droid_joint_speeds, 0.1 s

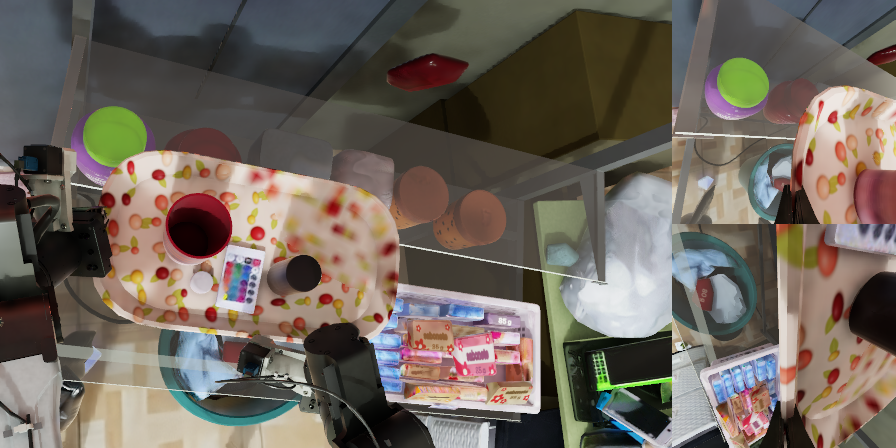R joints 31 85 79 -59 21 -64, 325 -61 282, 52 -10 -85, 86 4 52, 4. L joints 19 97 78 -33 38 -8, 440 237 275, 66 -41 -62, 1 -83 56, 4. Camera 261 245 1071, 26 -35 -90, 10 -92 39

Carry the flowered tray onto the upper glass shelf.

[-0.29, 0.45, 0.40, 0.19, -0.11, -0.27, 1.00, -0.17, 0.53, 0.63, 0.04, -0.11, -0.16, 1.00]
